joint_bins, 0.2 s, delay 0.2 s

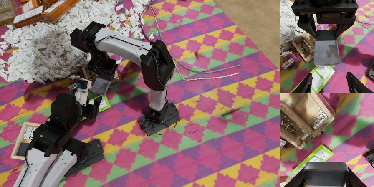R joints 33 94 86 -83 0 78, 240 -45 172, -1 0 -100, -71 -70 1, 63. L joints -47 25 34 -42 -1 -2, 149 41 201, 58 -60 -55, -72 -70 1, 61. Camera -197 4 864, 38 -19 -91, -45 -90 1

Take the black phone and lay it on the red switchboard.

128 129 128 127 128 128 133 132 128 128 128 131 130 165
